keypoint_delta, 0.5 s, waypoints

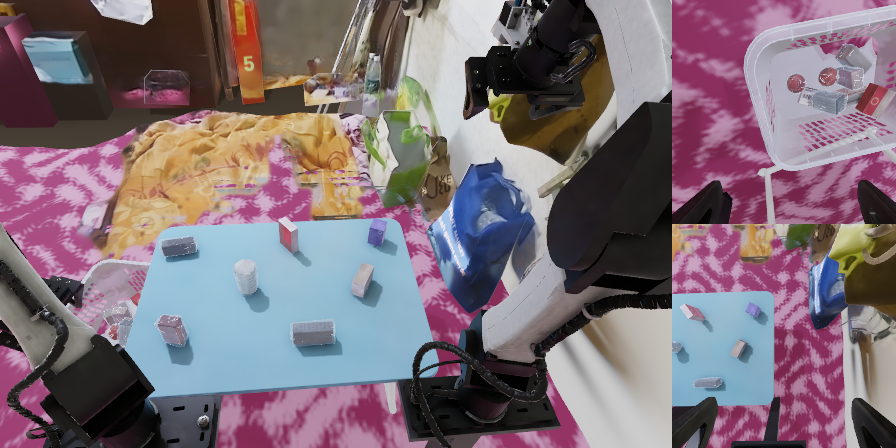R 245 259 522, -3 88 47, 100 0 7, 94. L -499 689 427, 1 99 14, 25 -14 96, 94. Camera 670, 3 68 73, 100 -4 0

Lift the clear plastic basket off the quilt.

L502540473484496509523502503
